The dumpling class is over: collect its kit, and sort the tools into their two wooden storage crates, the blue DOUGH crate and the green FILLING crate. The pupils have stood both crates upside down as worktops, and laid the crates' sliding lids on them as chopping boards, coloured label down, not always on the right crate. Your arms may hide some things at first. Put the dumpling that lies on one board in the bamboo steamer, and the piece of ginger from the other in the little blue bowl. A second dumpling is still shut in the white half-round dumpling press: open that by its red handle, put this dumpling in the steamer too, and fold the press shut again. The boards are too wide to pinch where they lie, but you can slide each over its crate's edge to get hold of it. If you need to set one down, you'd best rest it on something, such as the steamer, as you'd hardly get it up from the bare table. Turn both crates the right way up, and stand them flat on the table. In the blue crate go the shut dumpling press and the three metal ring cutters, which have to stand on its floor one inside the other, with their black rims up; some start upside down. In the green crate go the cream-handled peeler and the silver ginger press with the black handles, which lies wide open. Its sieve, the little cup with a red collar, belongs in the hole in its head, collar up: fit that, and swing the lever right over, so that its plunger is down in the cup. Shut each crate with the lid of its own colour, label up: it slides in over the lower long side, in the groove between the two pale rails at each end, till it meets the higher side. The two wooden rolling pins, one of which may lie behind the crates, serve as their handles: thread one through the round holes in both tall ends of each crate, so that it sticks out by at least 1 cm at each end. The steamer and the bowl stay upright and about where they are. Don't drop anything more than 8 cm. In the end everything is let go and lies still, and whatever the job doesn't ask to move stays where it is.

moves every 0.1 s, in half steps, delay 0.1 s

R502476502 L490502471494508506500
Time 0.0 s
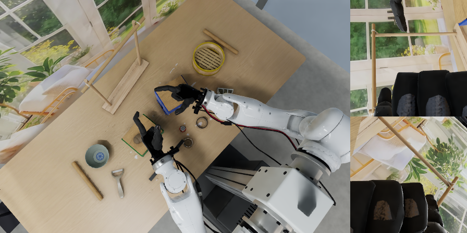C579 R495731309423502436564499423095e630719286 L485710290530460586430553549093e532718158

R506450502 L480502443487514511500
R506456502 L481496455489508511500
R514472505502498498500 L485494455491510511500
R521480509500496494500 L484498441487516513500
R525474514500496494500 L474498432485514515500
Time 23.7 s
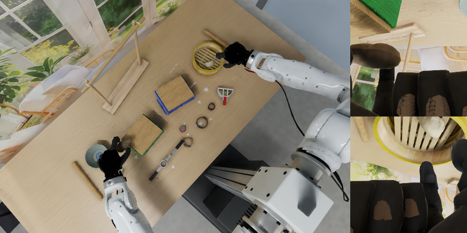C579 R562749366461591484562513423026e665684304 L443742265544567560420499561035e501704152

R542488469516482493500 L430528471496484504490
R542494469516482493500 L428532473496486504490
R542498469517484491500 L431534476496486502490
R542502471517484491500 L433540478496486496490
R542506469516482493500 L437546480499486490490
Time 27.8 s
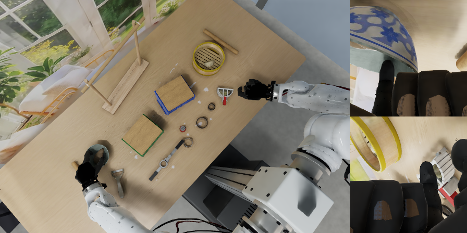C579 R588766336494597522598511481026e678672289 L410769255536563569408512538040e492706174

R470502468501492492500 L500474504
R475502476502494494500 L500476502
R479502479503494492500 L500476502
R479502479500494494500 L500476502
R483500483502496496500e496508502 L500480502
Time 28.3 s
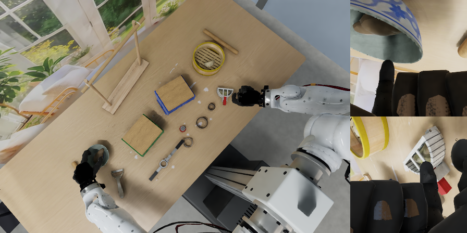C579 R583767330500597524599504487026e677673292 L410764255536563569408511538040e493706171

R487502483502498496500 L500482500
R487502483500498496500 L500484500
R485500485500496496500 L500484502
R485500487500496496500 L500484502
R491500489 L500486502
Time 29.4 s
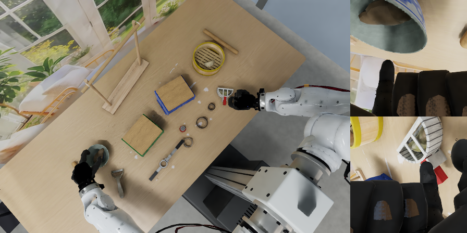C579 R580768327503597525599500489027e676675293 L410760255536563569408511538040e493705168

hold
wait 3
R483494481506502502500
R468488464510506505500
R459492457506504506500
R460500469
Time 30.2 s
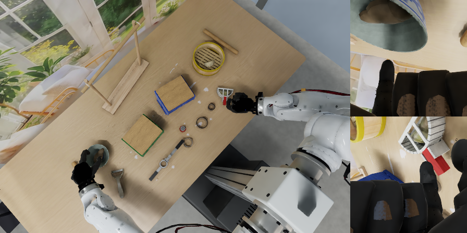C579 R575767322503595530599502487027e675678292 L410760255536563569408511538040e493705168

R463514488498498500500
R462526498492494497500
R473540508494496496500
R483544511496498498500
R494548506
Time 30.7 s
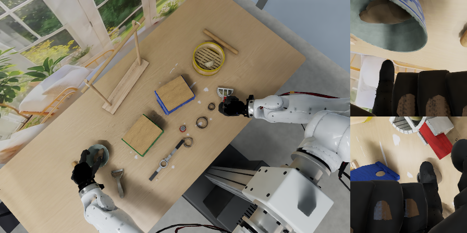C579 R567775321503596526600499490027e670687292 L410760255536563569408511538040e493705168

R498546506
R500530502500500500472
R500510502500500500472
R500502502500500500493
R500502500500500500493
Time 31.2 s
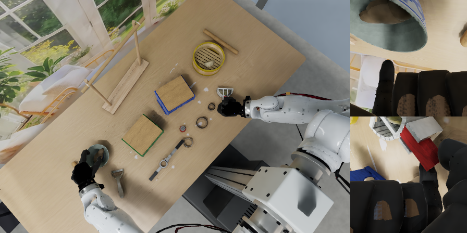C579 R567779321503597526600499490010e668690292 L410760255536563569408511538040e493705168

R500502500500500500493
R500488502484500501493
R500476502468500504493
R499472508470500504493
R501476510476500502493
R501474510474500502493
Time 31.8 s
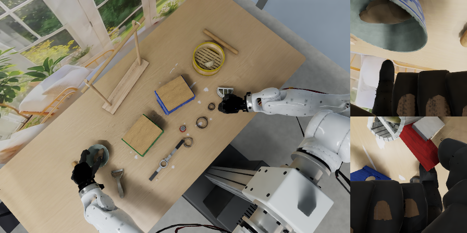C579 R567775321501600503600499490010e669687295 L410760255536563569408511538040e493705168

R501474512472500502493
R501478516474500502493
R501480518478500503493
R503478520474500502493
R501476520470500504493
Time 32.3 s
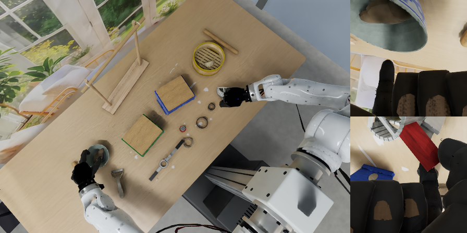C579 R568769322499597476600499491010e668685300 L410760255536563569408511538040e493705168

R501484520480500503493
R501492514490502501493
R500496506496502500525
R500498504500500500525
R500498502500500500515
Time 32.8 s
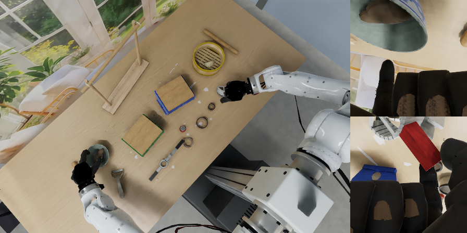C579 R568767325497594466600499490027e667684302 L410760255536563569408511538040e493705168

hold
hold
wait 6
R494476494504500496500
R491450485506502494500
R475436482515504491500
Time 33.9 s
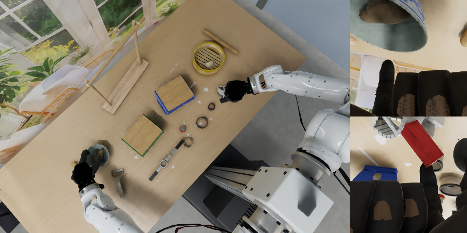C579 R567761324501595470599495488029e667682303 L410760255536563569408511538040e493705168

R469442486521508483500
R467452484523510481500
R471466484521512479500
R479484481519512479500
R483496481517512479500
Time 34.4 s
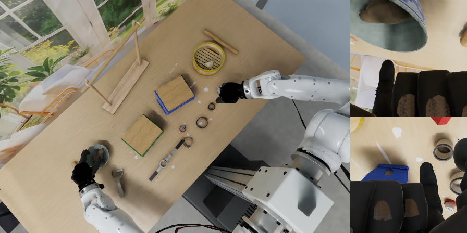C579 R562754322517598487595480475029e666683304 L410760255536563569408511538040e493705168

R491512479515514479500
R493520480515516481500
R503540478511516479500
R509554479509516479500
R515556483507516478500
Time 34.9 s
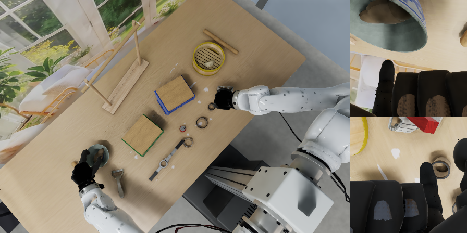C579 R564762319537593496584465457029e659694303 L410760255536563569408511538040e493705168

R515552483505516480500
R518534495503510488500
R522520503500504494500
R527508514
R527504516
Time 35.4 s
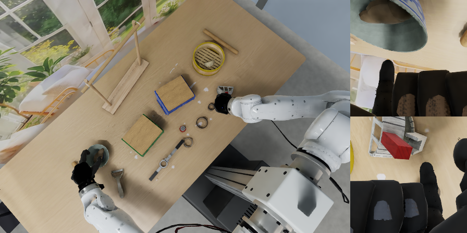C579 R570769319546589495576458450029e656699300 L410760255536563569408511538040e493705168

R519502513
R508500506
R503478516
R502456530
R501446548
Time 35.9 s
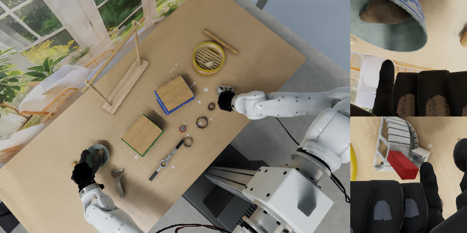C579 R573766323546588495576457450029e659694302 L410760255536563569408511538040e493705168

R503448554500500502500
R504460562
R504470570500500502500
R505486574e496474528
R507494579500502500500
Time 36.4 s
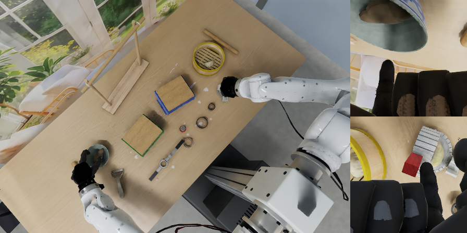C579 R574757338545589493576457452029e660688308 L410760255536563569408511538040e493705168

R507512573
R506520565498502500500
R505518540
R502518530
R500522524
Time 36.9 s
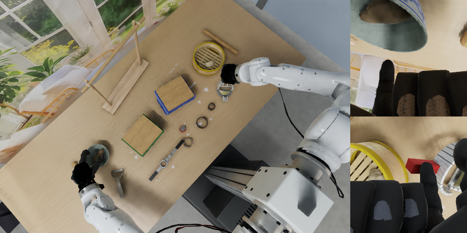C579 R575761351546589492576456452029e658687311 L410760255536563569408511538040e493705168

R503522522
R501518516
R499516512
R500510506
R500508504498500502500
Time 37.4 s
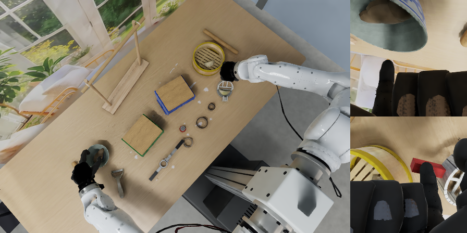C579 R576765355546589492576456452029e656689312 L410760255536563569408511538040e493705168

R500510506
R499514508
R499514508
R500514506
R500508504
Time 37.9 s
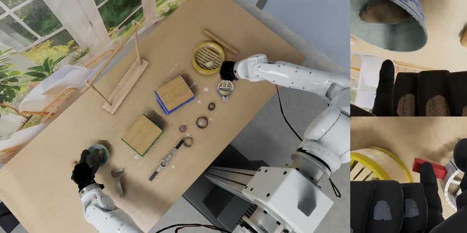C579 R576767357545589491576456452029e656690311 L410760255536563569408511538040e493705168

R498504500
hold
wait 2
R498478496498504506500
R499454492497508512500
R497454492499512522500
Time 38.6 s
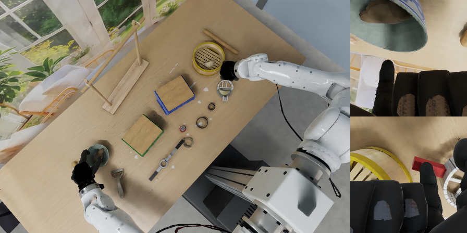C579 R576764356541590488576459450029e658689310 L410760255536563569408511538040e493705168

R497472486496516530500
R501488482494520532500
R503494482496520534500
R501500478496520534500
R504502476494520532500
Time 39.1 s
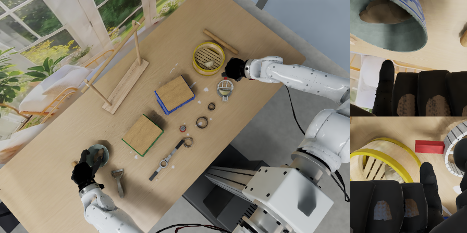C579 R574760352507598480576482438029e667687299 L410760255536563569408511538040e493705168

R500506472494520532500
R500512468496522532500
R501524460496520530500
R503530456496518524500
R504530462497514518500
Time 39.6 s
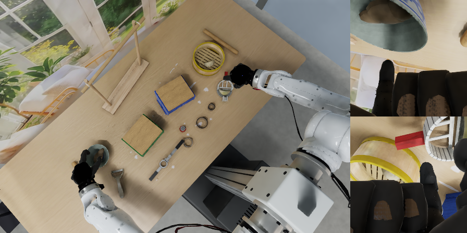C579 R574763344479595479568498426029e670691284 L410760255536563569408511538040e493705168

R502524468499510514500
R502520476499510512500
R501518478497508510500
R503514484498506506500
R503512486500506506500
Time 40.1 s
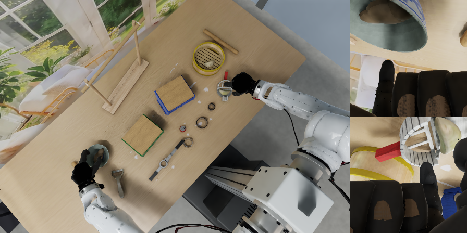C579 R574768338468592479562504421029e670694275 L410760255536563569408511538040e493705168

R501512488500504506500
R503514486500504506500
R503510488500506506500
R503508490
R500504496
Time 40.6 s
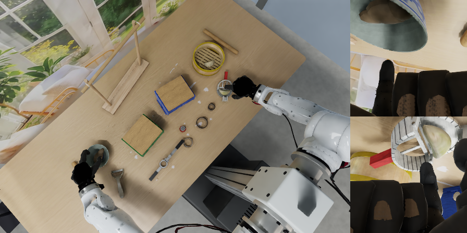C579 R574770335462591481558507419029e670695272 L410760255536563569408511538040e493705168

hold
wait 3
R491506513500492502500
R484510525502484504500
R487520523502488502500
R491530511500494500500
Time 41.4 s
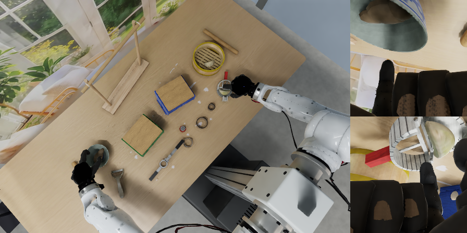C579 R572772339462590479564509423029e668697275 L410760255536563569408511538040e493705168

R494538502
R496538500
R496526496
R498510498500500500495
R502504498500498500495
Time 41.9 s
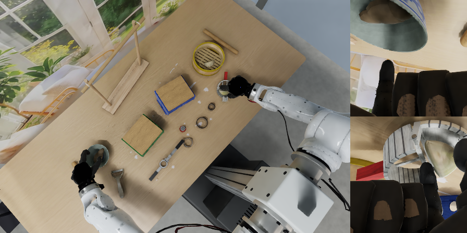C579 R570778339462590478565509424029e665700277 L410760255536563569408511538040e493705168

R502502498500500500493
R502502498498500500493
R502502498498500500493
R502502498500500498493
R502502500500500498495
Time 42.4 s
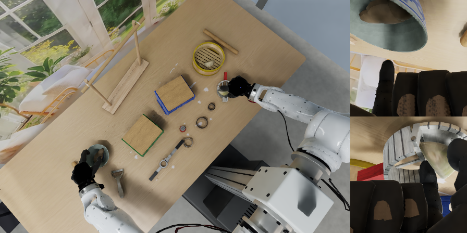C579 R570779339462590478565509424022e665700277 L410760255536563569408511538040e493705168

R502502500500500500495
R500486500500500500507
R500472500
R498458502
R496456502
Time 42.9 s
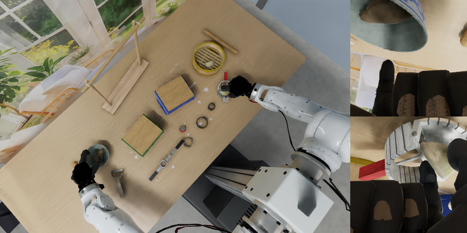C579 R571775338463590478565508424022e667699277 L410760255536563569408511538040e493705168

R496470502
R496486502
R496494504
R496494504
R496494502
R496494502
R498496502
